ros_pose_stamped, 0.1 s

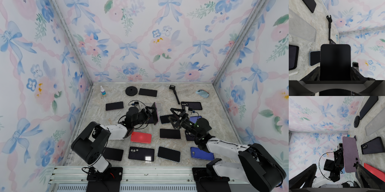R 288 -83 208, 64 77 0, -1 0 -100, 91. L 339 21 151, 59 -77 -26, 2 -31 95, 68. Camera -117 75 885, 63 0 -78, 0 -100 0
right_pose: {position: {x: 0.2878, y: -0.0830, z: 0.2081}, orientation: {x: -0.665, y: 0.243, z: -0.239, w: 0.665}}
right_gripper: {position: 0.0910}
left_pose: {position: {x: 0.3393, y: 0.0213, z: 0.1507}, orientation: {x: 0.771, y: 0.187, z: 0.244, w: 0.557}}
left_gripper: {position: 0.0681}

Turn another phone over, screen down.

right_gripper: {position: 0.0922}
left_pose: {position: {x: 0.3383, y: 0.0145, z: 0.2100}, orientation: {x: 0.666, y: 0.239, z: 0.238, w: 0.666}}
left_gripper: {position: 0.0274}
